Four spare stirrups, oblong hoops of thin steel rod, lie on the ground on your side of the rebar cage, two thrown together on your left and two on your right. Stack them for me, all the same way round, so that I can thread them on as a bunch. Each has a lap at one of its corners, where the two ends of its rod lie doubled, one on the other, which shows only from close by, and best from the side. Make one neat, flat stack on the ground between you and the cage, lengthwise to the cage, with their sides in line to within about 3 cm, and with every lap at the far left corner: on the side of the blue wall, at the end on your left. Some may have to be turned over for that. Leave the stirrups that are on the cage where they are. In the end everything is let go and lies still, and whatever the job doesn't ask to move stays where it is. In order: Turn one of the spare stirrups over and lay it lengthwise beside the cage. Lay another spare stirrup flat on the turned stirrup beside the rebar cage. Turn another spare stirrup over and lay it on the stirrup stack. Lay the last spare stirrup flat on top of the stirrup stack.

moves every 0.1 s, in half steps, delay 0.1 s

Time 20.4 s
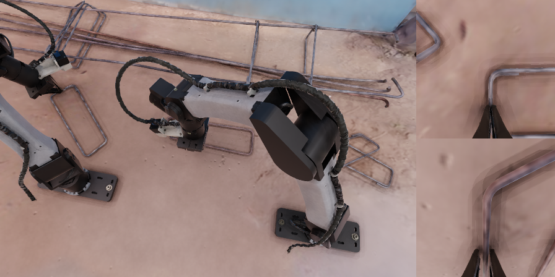C566 R489678324503600498521501598014 L382679368529594520556500417004

R500472500 L502476491
R500456498 L502460491
R518432500504512501500 L519428485492492502496
R536410504510522506500 L532396487489484505496
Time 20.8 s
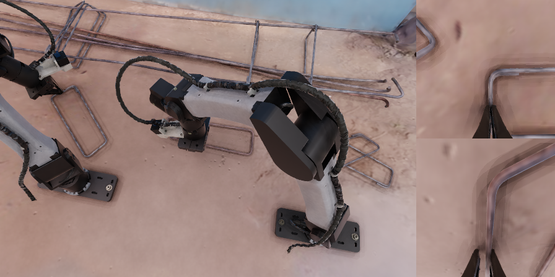C566 R490677322506600496521503598014 L384677365530594517557497418004

R583406504516548509522 L565394479482468510496
R624410502523568511522 L593410468474456512496
R649428505527588510512 L617438446469446515496
R648442511531596511500 L622458431467438516497
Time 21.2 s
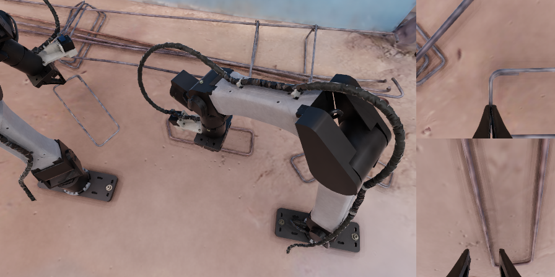C566 R509666319504600498547500588035 L398662364523596515567496426004

R639454517533602511500 L618470424472438521497
R634460521535606510500 L611472427481438525496
R625468525535606510500 L607476428494442526496
R621476526535606508500 L605480429503446524496
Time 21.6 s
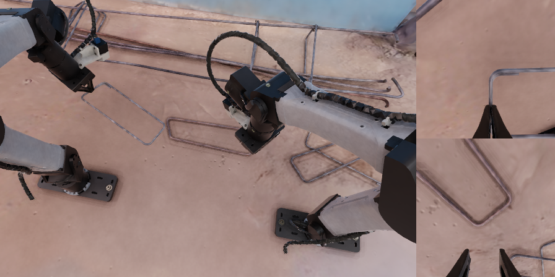C566 R533662318503600508585494552035 L422658352511599507579495439004

R619482526535606508500 L604482433513450520496
R619486526536606506500 L605484441522452514496
R626486520536606504500 L610494450528452506496
R631486517533606501500 L616502459534450498496
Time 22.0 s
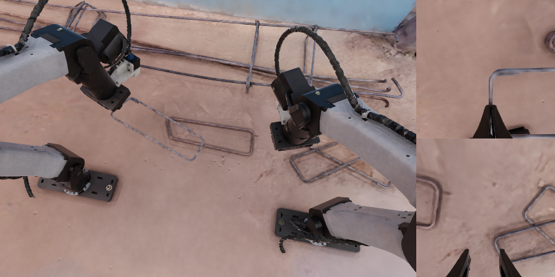C566 R553663318507599515600493500035 L443658337502599511585504447004

R643486508531608499500 L615510474536444488496
R650488502530608495500 L617516490538442479496
R653490496527606492500 L590514508534446478496
R654490493526604490500 L570506519530454479496
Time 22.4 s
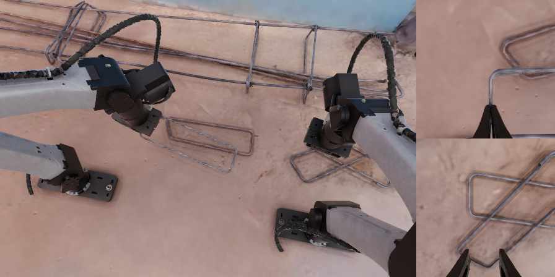C566 R576664315516598515583495444035 L460662328501598522592508462004

R641488496524592488500 L544492529525466482496
R629490497522580487500 L528486531522478487496
R595490503517556486500 L519484529518486490496
R573484512515538484500 L516484525517492492496
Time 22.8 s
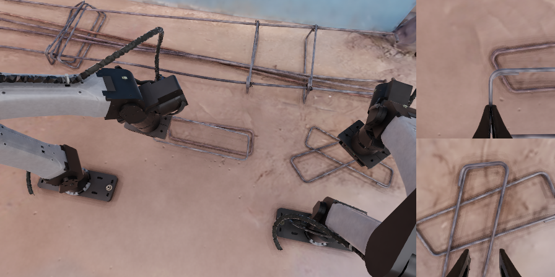C566 R595666311523597510549498413035 L463663329503596526597504475004

R549478517515522484500 L514486524515496494496
R536474521513514485500 L513486522515496494496
R530472522513510485500 L511486520513498495496
R527472520511508487500 L509488514509498496496
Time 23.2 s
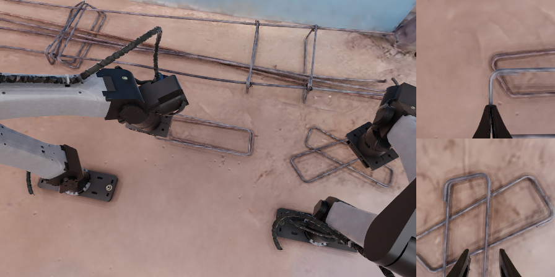C566 R597667311524597510543498410035 L464663331503595530597504477004

R527472520511506487500 L506490509505500497496
R527472520511506487500 L505492505
R522474517511504487500 L505494503
R515482511508504490500 L504494501
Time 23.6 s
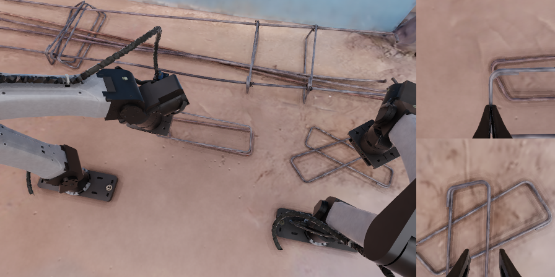C566 R600665313527595512542499409035 L465662332504594533597504477004

R510488506505502495500 L504494501
R505492503 L504494501
R500496502 L504494501
L502496500
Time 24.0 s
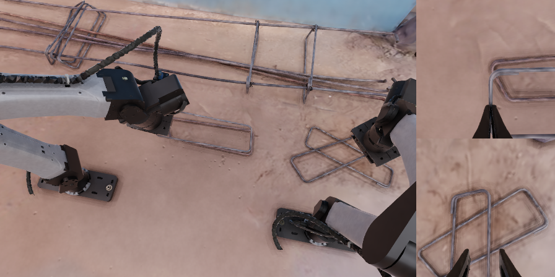C566 R601663314530594514541500409035 L465662332504594533597504477004

L502496500
hold
hold
hold
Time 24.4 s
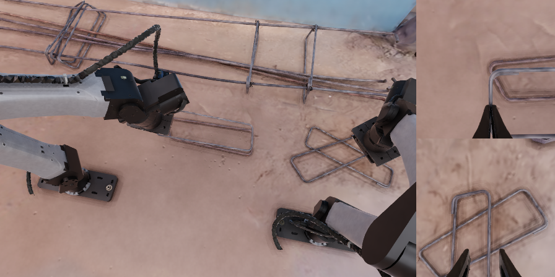C566 R601663314530594514541500409035 L465661332505594533597503477004

hold
R501522496 L506524507499500504496
R505542493 L510544516497502507496
R506560490 L512558518495502507496
R501570485 L510560516495502507496
R498560492 L502550510
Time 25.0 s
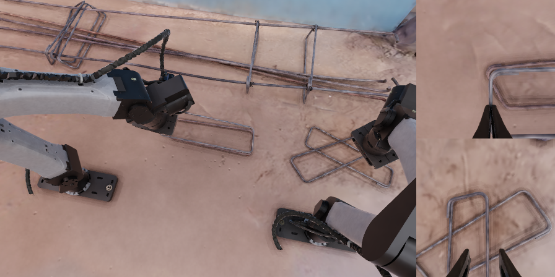C566 R602669312531594513539500408035 L468667334503595532597506475004

R498544498 L497548503
R498536502 L489546496
R496534501 L484546493495498503496
R492538494 L484540493495498505496
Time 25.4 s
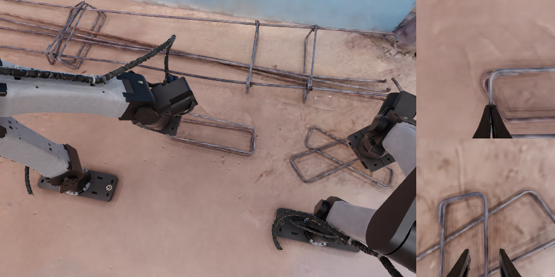C566 R603673313532594515539501408035 L469670335504594533597505475004

R490540490 L486532493495498505496
R490534490 L487526495495498505496
R490526490 L484526493495498505496
R490520492 L484524493495498505496
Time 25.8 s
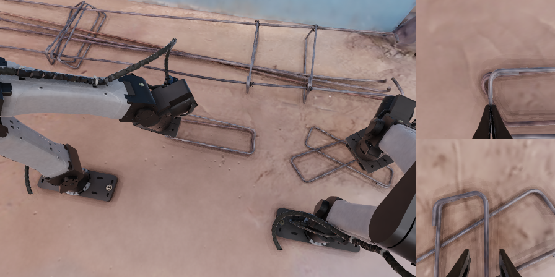C566 R603675313532594515539501408035 L469671335504594533597504475004

R490520490 L482526492495498505496
R489520488495498503500 L484522493495498505496
R489522488495498503500 L491514496
R489518488495498503500 L498504498
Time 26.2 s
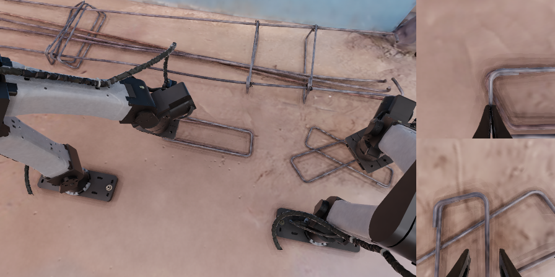C566 R603676312532594515539501408035 L467674334502595531597506475004

R494510493
R498504498
hold
L498504500
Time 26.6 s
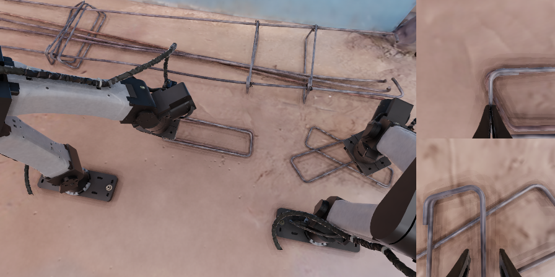C566 R602677312531594513540500408035 L467674334502595531597506475004

L498508500
L500510500
L498510500
L498512500
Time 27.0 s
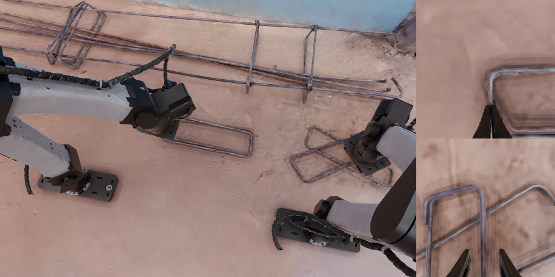C566 R602678312531594513540500408035 L467675334503595531597505475004

L500500500500500500496
L500500500
hold
hold
R500504500500500502490
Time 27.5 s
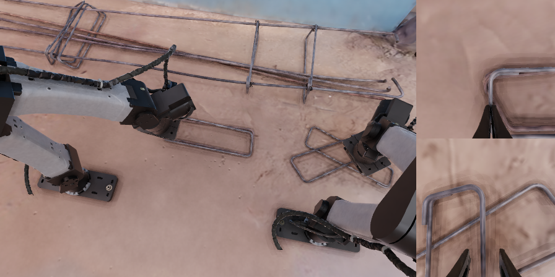C566 R602678311531594513540500408035 L468675334503595531597505475004

R500508500500500502490
R500506500500500500487
R500502502500500500492
R501498504502500500495
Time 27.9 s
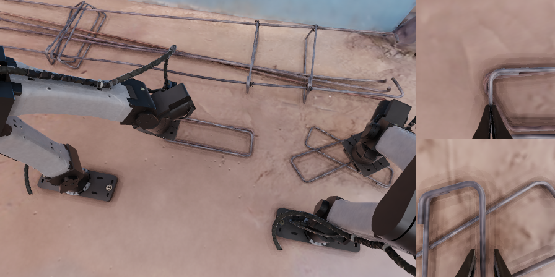C566 R602679311530595513540500408019 L468675334503595531597505475004

R503498503
R503498503
R503498503
R500498502502500500482 L500500500500500500514
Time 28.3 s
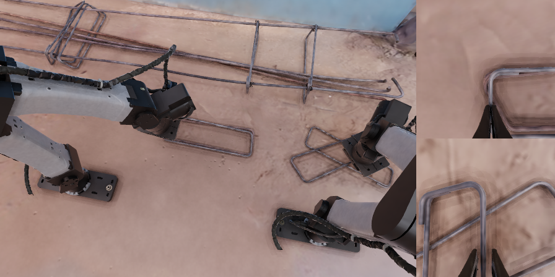C566 R602679311530594513540500408018 L467675334503595531597505475004

R500498502500500500482 L500500500500500500509
R500498502500500500495 L500500500500500500507
R500498500500502500495
R502498500500502500495
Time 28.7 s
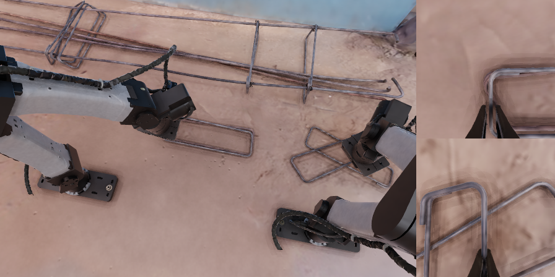C566 R602679312530594513540500408005 L467675334503595531597505475013

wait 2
R500490502 L500490500
R500482500 L500482500
R500472502 L500470500
R503460503 L502460502
R504450507 L504450501
